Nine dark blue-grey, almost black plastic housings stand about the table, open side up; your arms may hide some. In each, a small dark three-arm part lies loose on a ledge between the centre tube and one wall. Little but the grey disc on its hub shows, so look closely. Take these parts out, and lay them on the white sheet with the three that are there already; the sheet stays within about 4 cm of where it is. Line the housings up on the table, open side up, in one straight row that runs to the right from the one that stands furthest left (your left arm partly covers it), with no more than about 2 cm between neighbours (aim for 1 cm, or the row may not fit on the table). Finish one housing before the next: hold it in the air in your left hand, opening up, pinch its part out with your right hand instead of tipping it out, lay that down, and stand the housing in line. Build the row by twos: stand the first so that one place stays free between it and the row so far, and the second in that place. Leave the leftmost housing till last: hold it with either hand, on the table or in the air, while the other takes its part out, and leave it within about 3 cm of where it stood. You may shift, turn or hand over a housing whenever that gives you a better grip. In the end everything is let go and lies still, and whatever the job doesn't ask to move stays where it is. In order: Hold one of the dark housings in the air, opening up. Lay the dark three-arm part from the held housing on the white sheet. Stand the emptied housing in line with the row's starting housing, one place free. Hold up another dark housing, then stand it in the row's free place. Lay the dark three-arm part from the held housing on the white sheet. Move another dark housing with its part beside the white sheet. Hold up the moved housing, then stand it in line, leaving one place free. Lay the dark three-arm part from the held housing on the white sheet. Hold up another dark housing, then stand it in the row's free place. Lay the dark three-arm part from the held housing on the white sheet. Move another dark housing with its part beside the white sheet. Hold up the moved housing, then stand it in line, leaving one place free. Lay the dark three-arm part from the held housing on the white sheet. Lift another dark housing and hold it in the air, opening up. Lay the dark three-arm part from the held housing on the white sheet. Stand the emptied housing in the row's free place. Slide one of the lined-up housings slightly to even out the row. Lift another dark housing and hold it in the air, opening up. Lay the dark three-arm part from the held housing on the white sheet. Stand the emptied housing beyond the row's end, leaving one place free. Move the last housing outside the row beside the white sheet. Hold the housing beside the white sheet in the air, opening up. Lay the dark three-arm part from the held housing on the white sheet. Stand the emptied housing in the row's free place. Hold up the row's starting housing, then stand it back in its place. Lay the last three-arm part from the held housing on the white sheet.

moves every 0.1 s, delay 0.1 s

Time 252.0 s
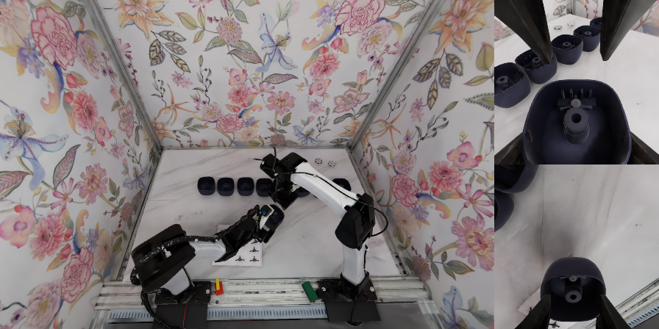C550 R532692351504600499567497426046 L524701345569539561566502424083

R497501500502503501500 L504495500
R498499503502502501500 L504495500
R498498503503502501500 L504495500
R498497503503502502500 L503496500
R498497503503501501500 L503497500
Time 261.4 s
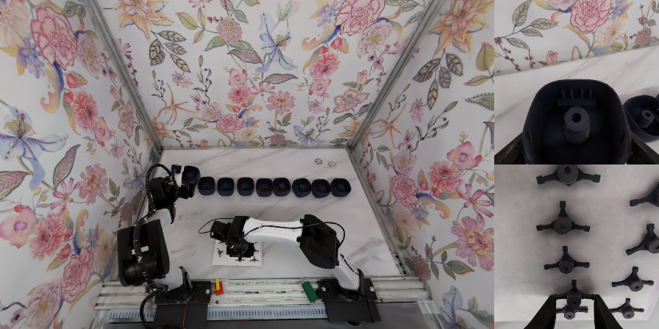C550 R495725316502600502600499494036 L429691391523535591597501475082

R501506498 L482535512
R502506497 L493543508
R501504498500500499514 L499544504502502501490
R500502498500500500511 L502546499501502500490
R500501500500500500508 L502534497500502500490
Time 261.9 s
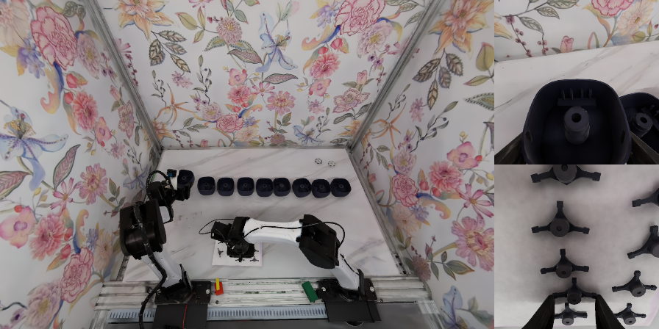C550 R495727316502600502600498494047 L424708393521536591597500477082

R500501500 L502522497500502500490
R503497499499501499500 L502510497
R505493498499500498500 L502508497
R507476498 L503512496
R509458498499500497500 L503514495497502499490
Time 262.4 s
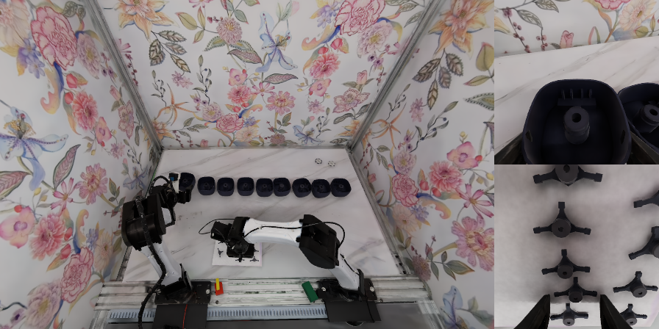C550 R496727316503600502600497494047 L424709394521534592597501477082

R520438505500499500500 L503515494496502499490
R530423511500498503500 L503515494496502499490
R557430519501498503500 L503513495497502498490
R575442526501498503500 L502508496
R591467526 L500505498
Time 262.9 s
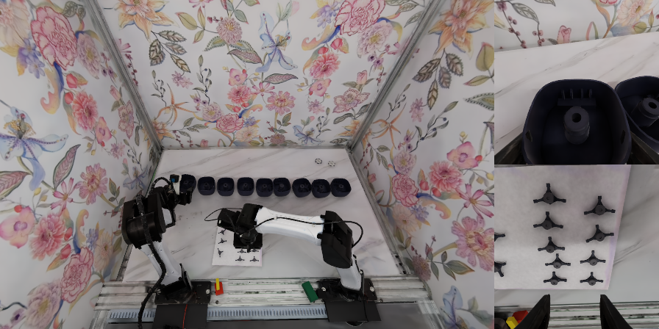C550 R509706322500600503600500494047 L425713393523536590597500476082

R592483525500496500500 L500503500
R580491521500496500500 L500508501
R566492519501495502500 L500513500
R539491513502496503500 L500510500
R522492507502496503500 L500503500
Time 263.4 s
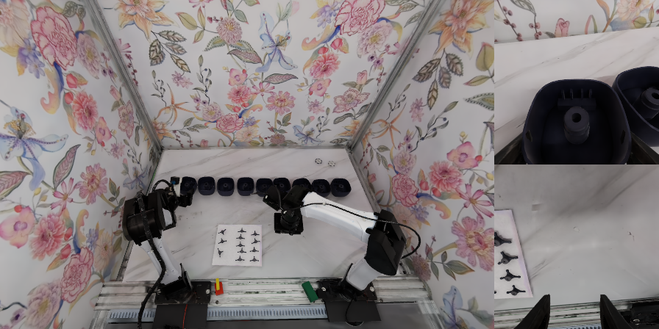C550 R543703331504600500599496491047 L425717392524537590597499475082

R506492503502497503500
R501493500501497503500
R499492500502498503500 L499499501500499501516
R499492500502499503500 L499499501500499500516
R499492500502499503500 L499500501500499500512
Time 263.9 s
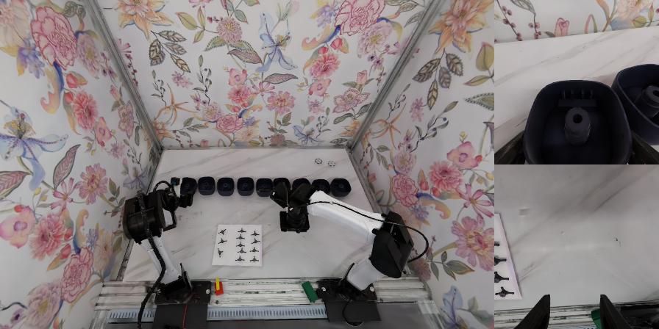C550 R544703332504600500600496494047 L425717392524536590597499475096

R499492500502500503500 L500501500
R499493500501500503500 L500500499498500499500
R499495500 L501498498496500499500
R499498499 L501483493495500499500
L501465488496501499500
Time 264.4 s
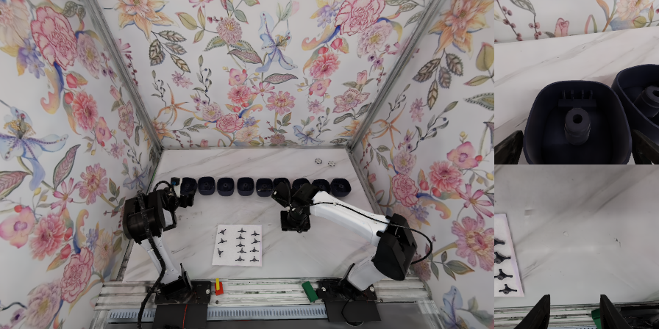C550 R544701332502600502600498494047 L425717392524538589597498475096

L496452471
L491454453499502499500
L490477445497501498500
L492495449495502498500
L500507467494503497500
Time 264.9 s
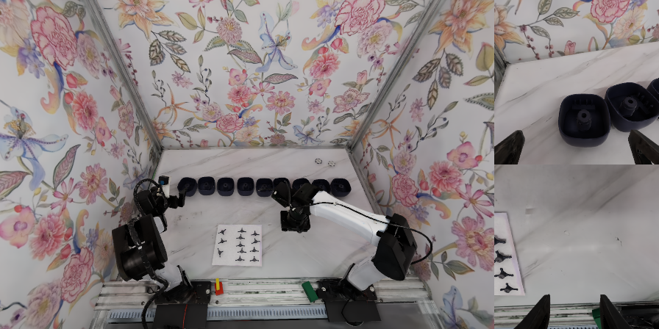C550 R544701332501600501600499494047 L419697378520533592597503478096

L503508481495503497500
L506505492497503498500
L505502494498502498500
L504501496
L504501496
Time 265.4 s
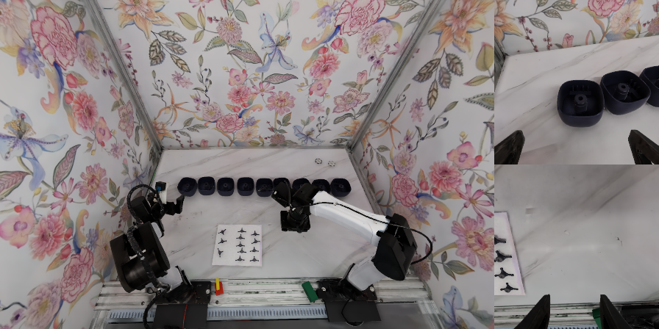C550 R544701331501600501600499494047 L419699374522535591597501476096

L503501496
L503501496
L503500497
L502500498
hold
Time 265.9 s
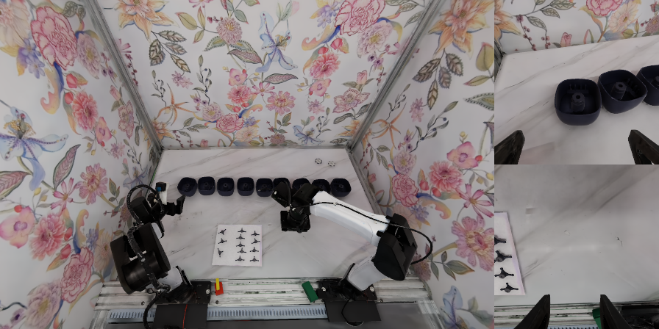C550 R544701332501600501600499494047 L420699374523535591597499475096

hold
hold
hold
hold
hold
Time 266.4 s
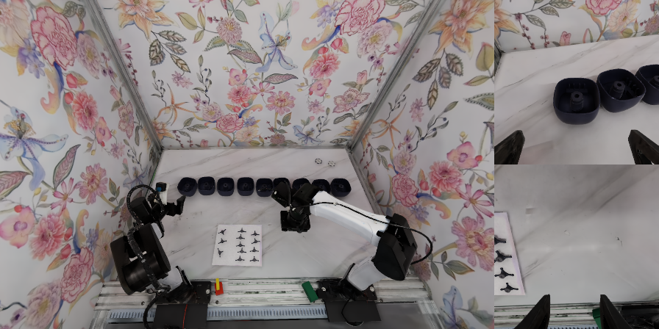C550 R544701332501600501600499494047 L420699373524536590597499475096

hold
hold
hold
hold
hold
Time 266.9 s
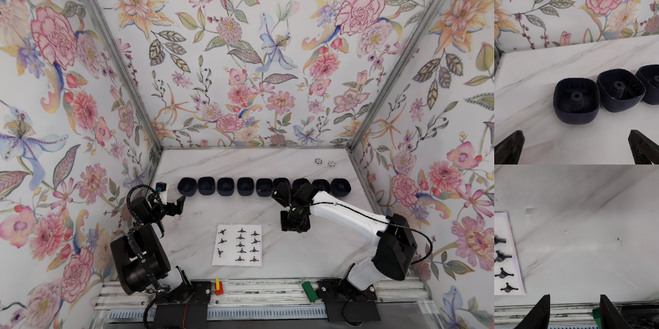C550 R544701332501600501600499494047 L420699373524536590597499475096

hold
hold
hold
hold
hold
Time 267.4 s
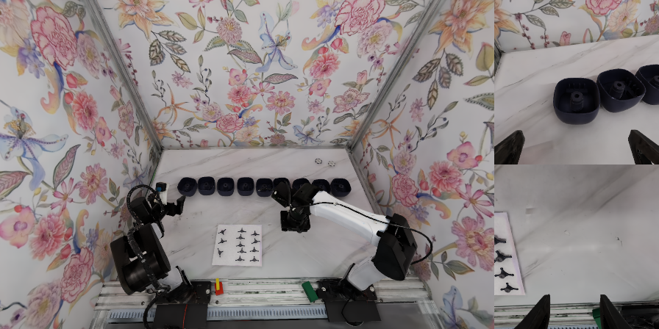C550 R544701332501600501600499494047 L420699373524536590597499475096

done
